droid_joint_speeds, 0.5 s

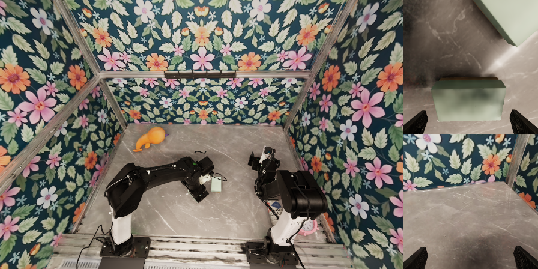R joints 1 102 26 62 11 4, 423 -332 100, 95 -18 -24, -19 -98 -2, 93. L joints -51 112 80 -56 1 -3, 232 21 47, 1 -2 -100, -74 -68 0, 93. Camera -103 -46 853, 67 5 -74, 4 -100 -3

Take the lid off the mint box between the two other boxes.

[0.00, 0.00, 0.00, 0.00, 0.00, 0.00, 0.00, 0.00, 0.00, 0.00, 0.00, -0.01, 0.01, 0.00]
